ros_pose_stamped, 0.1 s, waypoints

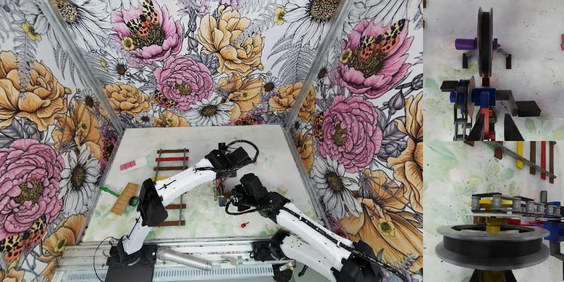R 204 -116 128, 41 53 -74, 85 7 52, 18. L 306 -89 178, 49 -4 -87, 1 -100 5, 20. Camera -98 -26 885, 63 -1 -77, -3 -100 0
right_pose: {position: {x: 0.2036, y: -0.1156, z: 0.1275}, orientation: {x: -0.578, y: -0.733, z: -0.359, w: 0.002}}
right_gripper: {position: 0.0177}
left_pose: {position: {x: 0.3065, y: -0.0887, z: 0.1780}, orientation: {x: 0.967, y: 0.012, z: 0.254, w: 0.024}}
left_gripper: {position: 0.0201}

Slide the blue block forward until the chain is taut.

right_pose: {position: {x: 0.2033, y: -0.1153, z: 0.1276}, orientation: {x: -0.581, y: -0.731, z: -0.359, w: -0.002}}
right_gripper: {position: 0.0000}
left_pose: {position: {x: 0.3097, y: -0.0799, z: 0.1770}, orientation: {x: 0.965, y: 0.019, z: 0.262, w: 0.010}}
left_gripper: {position: 0.0193}
